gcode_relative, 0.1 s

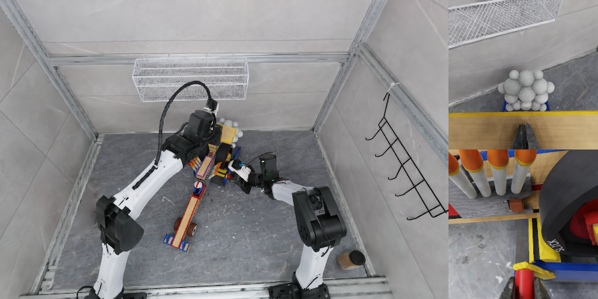R 424 -99 81, 38 80 -46, 92 -40 7, 15. L 521 -32 291, 82 -32 -47, -37 -93 0, 0. Camera -67 -30 912, 61 -4 -79, -5 -100 2

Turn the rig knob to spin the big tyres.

T1 G91 G1 X7.5 Y-5.5 Z-1.4 A-0.9 B0.3 C-1.0 S0.0
